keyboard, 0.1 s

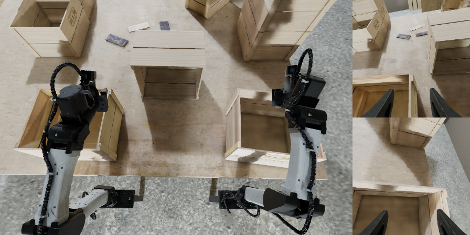R 435 599 381, 35 60 72, 92 -38 -12, 66. L -291 568 369, -4 45 89, 99 14 -2, 49. Camera 952, 0 91 41, 100 0 0

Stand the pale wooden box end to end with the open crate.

R> d9 s3 k1 e1 L> a2 r1 s4 k1 x1
